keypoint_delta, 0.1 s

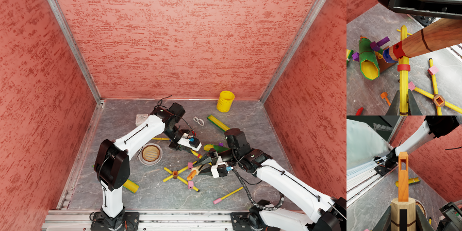R 99 641 258, -94 23 -26, -35 -59 73, 28. L 85 694 364, 64 70 -30, -57 17 -80, 11. Camera 883, 1 77 63, 100 -1 0

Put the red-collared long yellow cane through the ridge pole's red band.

R500500500490484520510516479 L508500493507500511495503494
